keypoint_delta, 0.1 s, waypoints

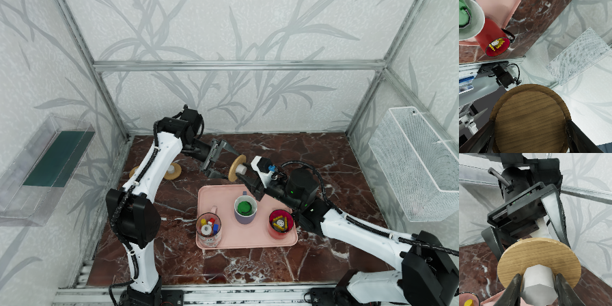R 41 595 424, -82 4 57, 57 -14 81, 34. L 8 594 443, 88 44 -17, 44 -61 66, 75. Camera 889, 0 77 64, 100 0 0

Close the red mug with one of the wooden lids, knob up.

R500500501519495525481505471 L500499500505492508493509491
